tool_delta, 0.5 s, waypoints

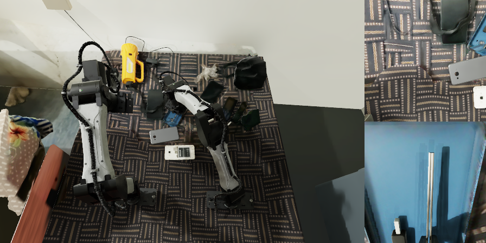R -1 889 559, 6 98 19, 88 4 -48, 3. L -222 620 415, 3 89 46, 100 -2 -4, 94. Camera 932, 2 87 49, 100 -2 0

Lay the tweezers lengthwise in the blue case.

R501500501501500500497 L500500500
